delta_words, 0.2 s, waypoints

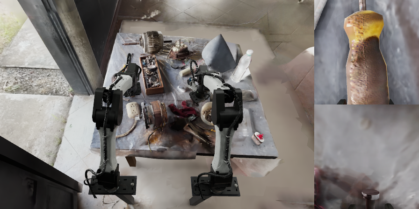R 219 881 597, -5 99 10, 90 0 45, 28. L -153 870 655, -8 93 35, 98 1 19, 37. Camera 884, -1 83 55, 100 1 0

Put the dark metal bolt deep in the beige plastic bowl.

R right 1 down 1 tipaway 0 close 28 L tipaway 0 open 16
